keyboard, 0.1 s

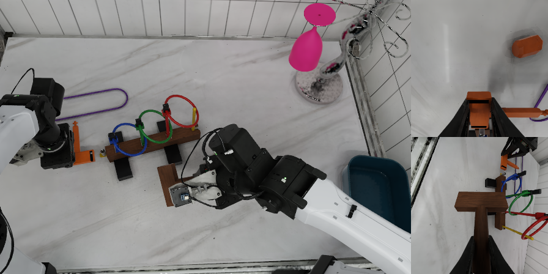R 30 665 212, -53 81 23, -27 -42 86, 20. L -298 787 299, -1 100 -1, -24 1 97, 30. Camera 849, 6 90 42, 100 -6 0

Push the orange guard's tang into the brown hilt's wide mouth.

R> x12 L> a5 r5 s4 e3 j1 x12
